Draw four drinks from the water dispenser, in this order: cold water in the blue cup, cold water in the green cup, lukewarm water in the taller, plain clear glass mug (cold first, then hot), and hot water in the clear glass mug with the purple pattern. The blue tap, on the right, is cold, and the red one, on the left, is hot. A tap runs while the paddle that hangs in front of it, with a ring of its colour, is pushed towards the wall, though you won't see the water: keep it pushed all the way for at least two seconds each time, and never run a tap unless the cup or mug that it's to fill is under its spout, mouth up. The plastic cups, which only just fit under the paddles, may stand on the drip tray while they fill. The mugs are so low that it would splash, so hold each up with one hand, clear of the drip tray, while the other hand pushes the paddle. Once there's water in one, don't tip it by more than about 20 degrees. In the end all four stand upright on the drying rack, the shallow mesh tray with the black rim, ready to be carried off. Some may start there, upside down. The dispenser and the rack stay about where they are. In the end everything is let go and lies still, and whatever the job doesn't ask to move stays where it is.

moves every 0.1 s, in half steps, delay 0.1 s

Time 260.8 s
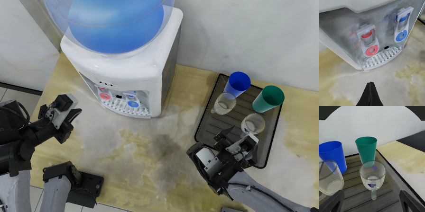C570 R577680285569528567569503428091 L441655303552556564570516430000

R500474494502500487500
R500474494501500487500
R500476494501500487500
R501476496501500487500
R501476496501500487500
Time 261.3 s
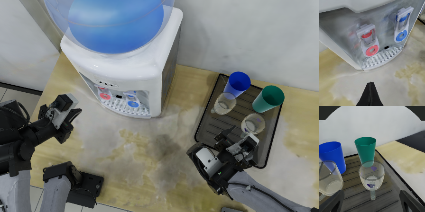C570 R577679285569528567569503428091 L441655303552556564570516430000

R499476496501500487500
R499476496501500487500
R499476496501498487500
R501478496501498487500
R501478496501498487500
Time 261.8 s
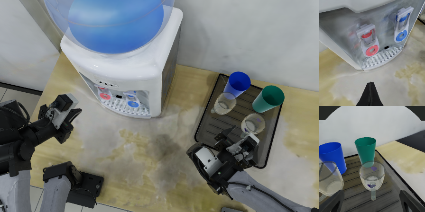C570 R577679285569528567569503428091 L441655303552556564570516430000

R500480494501500487500
R502480493501500487500
R502480493501500487500
R500480494501498487500
R500480494501498487500
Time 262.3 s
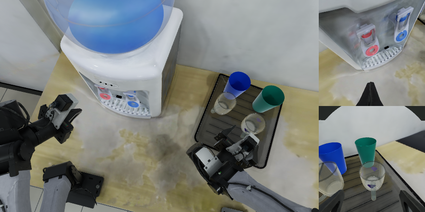C570 R577679285569528567569504428091 L441655303552556564570516430000

R500480494501500487500
R500480494501500487500
R500480494501498487500
R501480496500498485500
R501480496500498485500
R500480494501498487500
R502480493501500487500
